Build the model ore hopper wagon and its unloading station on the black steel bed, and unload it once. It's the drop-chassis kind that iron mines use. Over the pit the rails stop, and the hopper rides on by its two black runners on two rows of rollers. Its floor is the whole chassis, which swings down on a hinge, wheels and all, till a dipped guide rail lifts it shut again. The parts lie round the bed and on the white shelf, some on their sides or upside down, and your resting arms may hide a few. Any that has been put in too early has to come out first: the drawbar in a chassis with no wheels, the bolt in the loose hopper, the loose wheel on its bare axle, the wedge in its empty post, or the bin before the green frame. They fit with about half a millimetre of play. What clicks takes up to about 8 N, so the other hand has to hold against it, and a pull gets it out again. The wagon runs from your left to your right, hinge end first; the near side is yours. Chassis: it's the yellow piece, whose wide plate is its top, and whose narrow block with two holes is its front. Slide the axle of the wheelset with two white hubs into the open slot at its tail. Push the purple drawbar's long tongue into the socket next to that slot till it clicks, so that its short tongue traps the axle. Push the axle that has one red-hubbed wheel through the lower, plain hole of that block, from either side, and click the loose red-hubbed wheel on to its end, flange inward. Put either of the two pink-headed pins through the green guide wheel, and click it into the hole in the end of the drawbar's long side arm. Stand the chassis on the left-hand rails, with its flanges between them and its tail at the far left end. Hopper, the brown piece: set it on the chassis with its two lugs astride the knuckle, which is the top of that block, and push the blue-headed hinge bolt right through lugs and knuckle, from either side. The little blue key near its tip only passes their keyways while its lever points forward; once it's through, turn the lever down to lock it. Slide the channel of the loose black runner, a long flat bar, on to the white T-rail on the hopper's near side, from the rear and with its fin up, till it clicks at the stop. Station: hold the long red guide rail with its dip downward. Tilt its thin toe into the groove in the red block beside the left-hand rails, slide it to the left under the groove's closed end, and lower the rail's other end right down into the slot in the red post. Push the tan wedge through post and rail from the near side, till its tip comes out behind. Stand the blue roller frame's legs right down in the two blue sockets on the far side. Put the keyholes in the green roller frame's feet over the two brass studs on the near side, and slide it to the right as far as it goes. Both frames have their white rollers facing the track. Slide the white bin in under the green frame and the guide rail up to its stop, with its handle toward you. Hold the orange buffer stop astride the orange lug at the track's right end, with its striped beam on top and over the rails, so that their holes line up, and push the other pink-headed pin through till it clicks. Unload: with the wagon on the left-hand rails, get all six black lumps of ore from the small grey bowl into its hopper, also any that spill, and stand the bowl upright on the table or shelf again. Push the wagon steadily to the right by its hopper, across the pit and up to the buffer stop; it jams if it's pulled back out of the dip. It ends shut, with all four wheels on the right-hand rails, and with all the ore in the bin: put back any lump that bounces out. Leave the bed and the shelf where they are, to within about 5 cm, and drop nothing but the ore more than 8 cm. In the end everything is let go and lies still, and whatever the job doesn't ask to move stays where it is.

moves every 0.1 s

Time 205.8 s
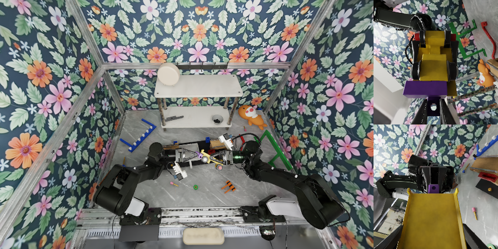C551 R534667334400502498501588548068 L519668338600496502502588548017

R499498503 L501501499500503501490
L502501500
L502500501500501501490
L501499502
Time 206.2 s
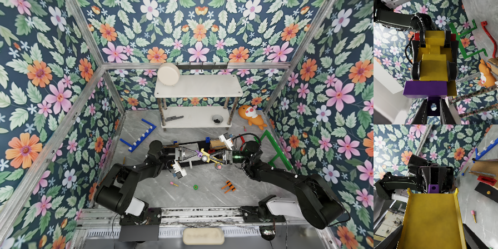C551 R534666335400502501502587549068 L519667340600497500503587549018

hold
R500501498
R500502498
R500502498
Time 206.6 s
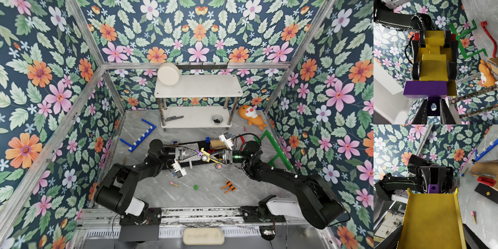C551 R534666336400502501502587549068 L519667340600497500502587549017

R500502497
R500502497
R500502498
R500502498
R500502498
R500501498
R500501498
R500501498
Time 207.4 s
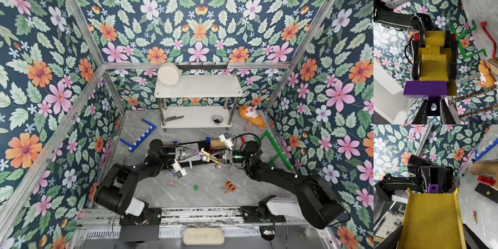C551 R534666336400502501502587548068 L519667340600498500502587548017

R500501498
R500501498 L500500496501502499514
R500501498 L500499493502504499508
R500501498 L491498490503506499505
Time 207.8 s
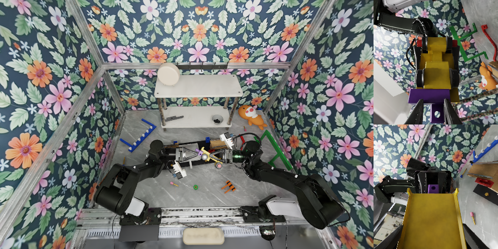C551 R534666337400502504503588548068 L519667338600498496504587549026

R499502494500496499490 L482496493504505499500
R498502492500495499490 L478495496504504499500
R499503492500495499490 L478495504502499499500
R499503492500496499490 L482495509500496499500
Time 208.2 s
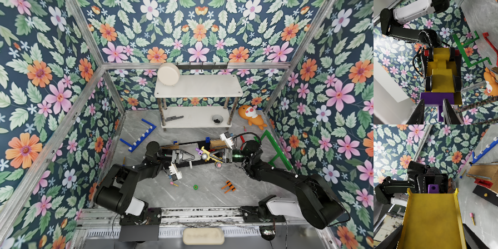C551 R534666337400502504504588548068 L515667334599498489507586551025

R500503494500497500490 L484497512499494499500
R500502495 L486497514498493499500
R500501496 L486498515498492499500
R500501498 L487498516498492499500
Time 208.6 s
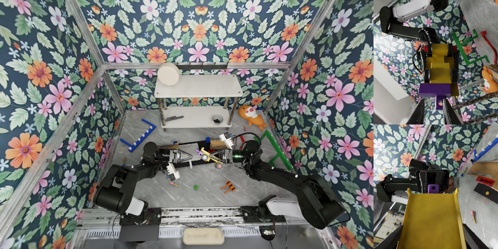C551 R534666336400502502503588548068 L512668335600498491506586550025

R500502498 L487499516498491499500
R500501499 L489498515498492499500
R500502499 L491498513498493499500
R501502499 L492497513498494499500
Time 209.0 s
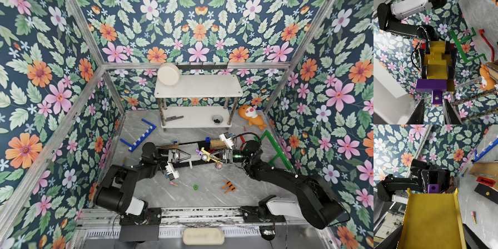C551 R534666336400502502502587549068 L511668336600498493505587550025

R501503499 L493497512499494499500
R500502499 L493497512499494499500
L493497512499494499500
L495497510499495499500
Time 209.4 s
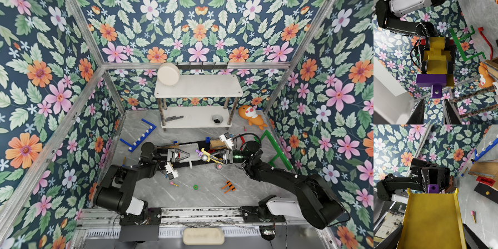C551 R534667336400502502502587548068 L510668338600498496504587549025

L497498507499496499500
L499498505
L500499504
L500500503
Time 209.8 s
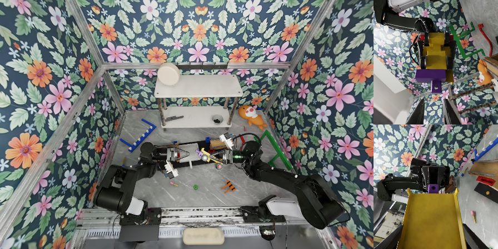C551 R534667336400502501502587548068 L509667339600497499503587549025

hold
hold
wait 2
R508499500501495500490 L500504504496499501500
R516499499501489500490 L500506507491497501500
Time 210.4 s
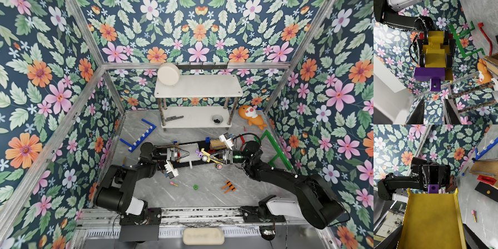C551 R535667335400502499501588548068 L509667339600497500503588548025

R524499509501490500490 L505507508484496502500
R528498520501493500490 L511506508479495502500
R526494526502496501490 L514504506475495503500
R524493528502498501490 L516501505475495503500
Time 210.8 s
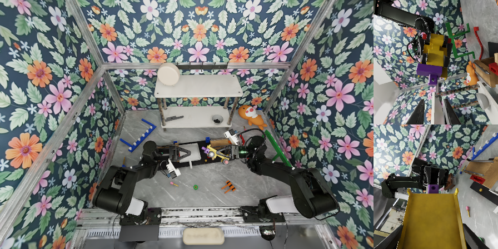C551 R543668343400502497500588547068 L511670341600499505499595530025

R520494528502501500490 L515499506475495503500
R518495530501504500490 L514501507475494503500
R511495521501503500490 L513502505475494504500
R506499513 L513502503475494504500
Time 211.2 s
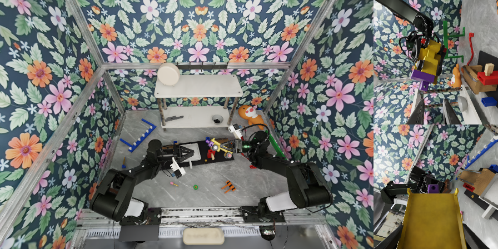C551 R548667350400501501502588548068 L515672342599505511494600505025

R503499505 L513500502476494504500
R502498504 L513501502476494504500
R502498505 L512502500476493504500
R502498505 L511502499477493505500
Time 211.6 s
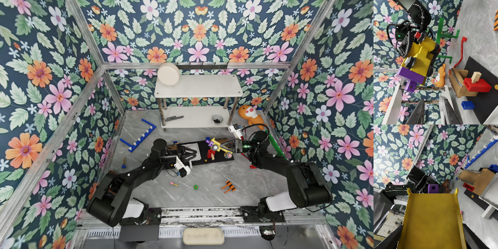C551 R548666350400501501501588548068 L519675342598513516490597479025

R502499505 L511502498477493505500
R502500503 L510502498478493505500
L509503496478492506500
L508504494478492506500
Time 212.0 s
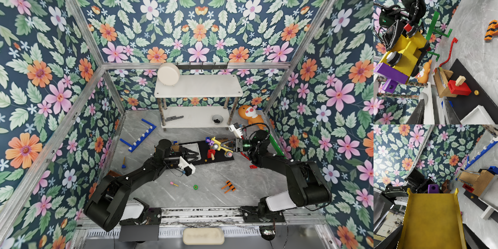C551 R548666351400501501501587549068 L522679341595525520486588455025

L507502493479492506500
L505502493480492507500
L504503491480491507522
L503503489481491508522
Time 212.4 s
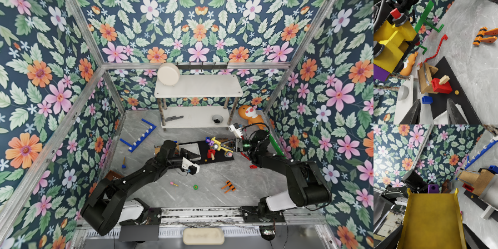C551 R548666351400501501501588548068 L523683338590538522484575436040

L501503487481491508512
L500503488482490509500
L498503487482489509500
L497503485483489509500
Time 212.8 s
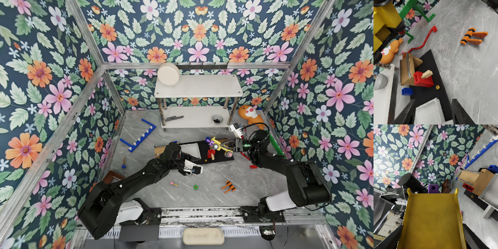C551 R548666351400501501501588547068 L522688334583552522484558420046

L494503484484489510500
L492503484485488511500
L490502483486488511500
L488502482486487512500
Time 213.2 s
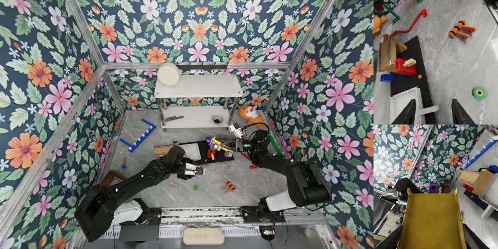C551 R548666351400501501501588547068 L519692328572566521488542410046

L484502481487487512500
L482501481488486513500
L479501481489486514500
L478500481490486514500
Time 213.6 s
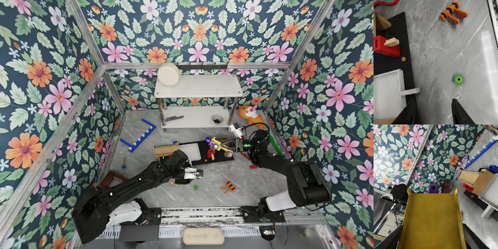C551 R548666351400501501501588547068 L514695322557579520496528404046

L478501483490484515500
L478502484489483515500
L485502488489482515500
L490504490488481514500
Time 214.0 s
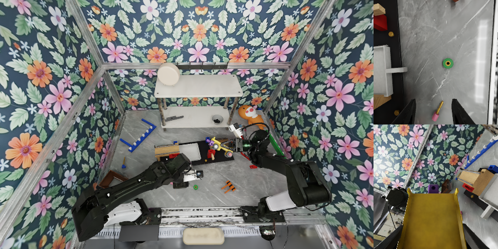C551 R548666351400501501501588548068 L509697318540590519508517402046

L500507493486481512500
L507508495486480510500
L512509496486481509500
L515509496487482509500
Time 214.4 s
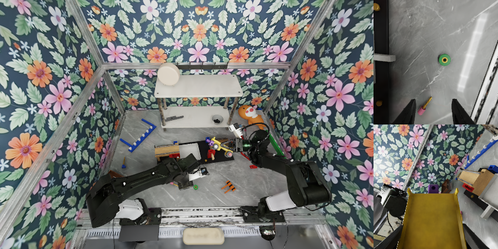C551 R548666351400501501501588548068 L511702317525596512526506404046

L514512496488482510500
L514513495489482511500
L512515495490482512500
L511515495491484512500
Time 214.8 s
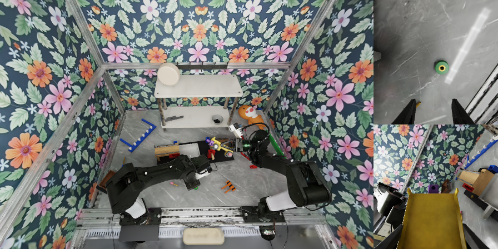C551 R548666351400501501501588548068 L516708317512599505543499410046

L507510495493487510500
L506507495495492507500
L506504495496496505500
L507504495497498504500
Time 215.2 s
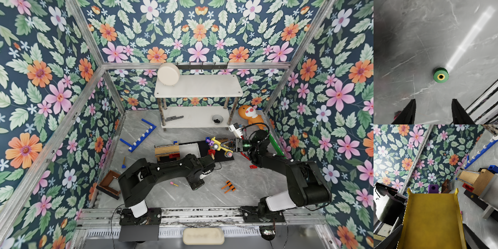C551 R548666351400501501501588548068 L519712318505600501552499414046

L507504495497500503500
L506503495498501503500
L507503496498501503500
L508503496498501503500
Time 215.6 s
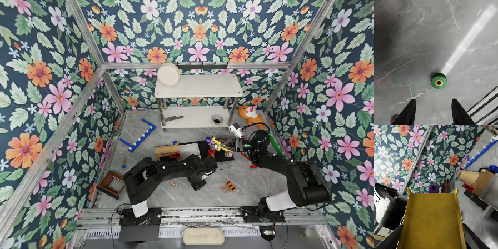C551 R548666351400501501501588548068 L520714318503600500553499415046

L506502496498501502500
L504500495498501502500
L502498496
L502497496
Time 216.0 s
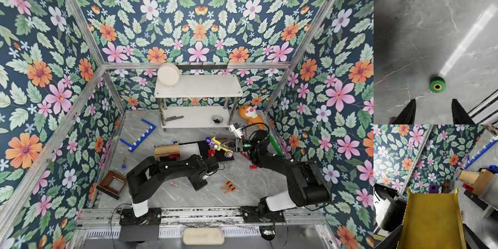C551 R548666351400501501501588548068 L521715318502600500554499416046

L502497496498502501500
L502497496498502501500
L501498496498502501500
L499500495498502501500
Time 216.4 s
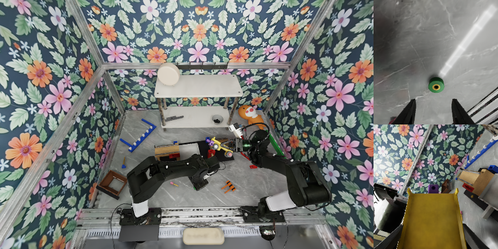C551 R548666351400501501501588548068 L522714318501600500554499416046

L498500496
L499500497
hold
hold
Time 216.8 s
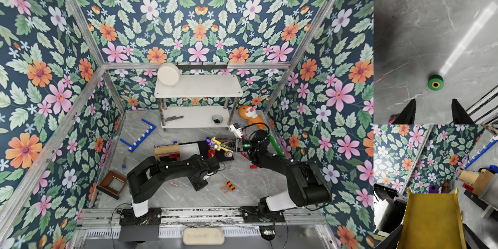C551 R548666351400501501501588548068 L521714317500600499553499415046

hold
hold
hold
hold
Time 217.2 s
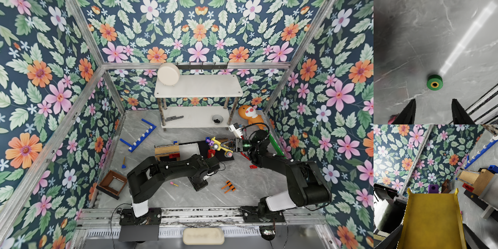C551 R548666351400501501501588548068 L522714317501600499553498415046

L508508504502500497500
L513514506503500494500
L515515507504500494500
L508518504502500496500
